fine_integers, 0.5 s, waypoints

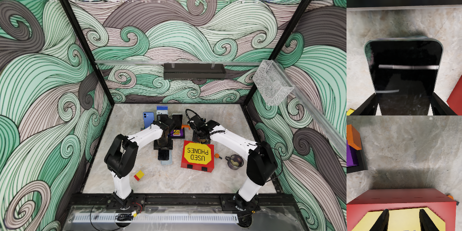R 323 -113 123, 36 -9 -93, -17 -98 3, 41. L 286 114 68, 4 -2 -100, 0 -100 2, 71. Camera -120 60 894, 64 0 -77, 0 -100 1
32287,-11294,12286,30127,-2542,5666,4055,28620,11425,6793,31232,-43,563,7074

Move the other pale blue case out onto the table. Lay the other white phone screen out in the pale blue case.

32232,-10738,12820,30442,-2504,5764,3979,28192,11393,5975,31423,40,125,2966
